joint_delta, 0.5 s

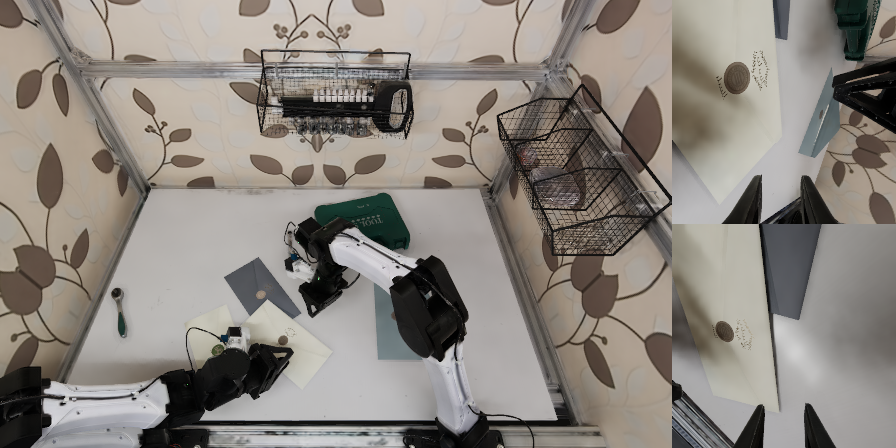R joints 39 121 98 -69 -17 -8, 278 -13 72, -21 23 -95, 70 -64 -31, 26. L joints -64 64 11 19 -12 -99, 165 51 69, 54 -65 -54, 37 -38 84, 26. Camera -124 -58 887, 63 0 -78, 0 -100 0

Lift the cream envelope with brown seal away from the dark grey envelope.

R530581578474446493500 L433443467401372402501
